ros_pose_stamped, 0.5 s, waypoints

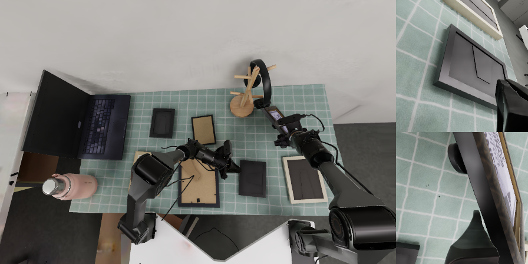R 356 -289 106, 30 -14 -95, 25 -95 22, 56. L 222 -82 61, -31 -85 -43, -81 0 59, 0. Camera 153 8 893, 27 10 -96, 4 -100 -9
right_pose: {position: {x: 0.3558, y: -0.2885, z: 0.1063}, orientation: {x: 0.976, y: 0.139, z: 0.138, w: 0.091}}
right_gripper: {position: 0.0560}
left_pose: {position: {x: 0.2219, y: -0.0817, z: 0.0614}, orientation: {x: 0.692, y: -0.484, z: 0.135, w: 0.518}}
left_gripper: {position: 0.0000}

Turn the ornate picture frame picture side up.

right_pose: {position: {x: 0.3752, y: -0.2886, z: 0.1224}, orientation: {x: 0.970, y: 0.145, z: 0.173, w: 0.088}}
right_gripper: {position: 0.0109}
left_pose: {position: {x: 0.2215, y: -0.0794, z: 0.0611}, orientation: {x: 0.693, y: -0.481, z: 0.134, w: 0.520}}
